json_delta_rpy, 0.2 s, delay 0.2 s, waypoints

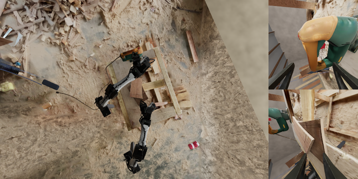R 362 151 771, 15 78 -61, -15 -59 -79, 40. L 492 543 944, 14 94 -33, -7 -32 -95, 94. Camera 280 156 2164, 6 10 -99, 88 -48 0

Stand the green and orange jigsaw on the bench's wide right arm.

{"right": {"position": {"x": -8.1, "y": -21.3, "z": 23.0}, "rotation": {"roll": -1.1, "pitch": -0.1, "yaw": 0.8}}, "left": {"position": {"x": 0.3, "y": -0.3, "z": 0.8}, "rotation": {"roll": 0.1, "pitch": 0.1, "yaw": 0.8}}}
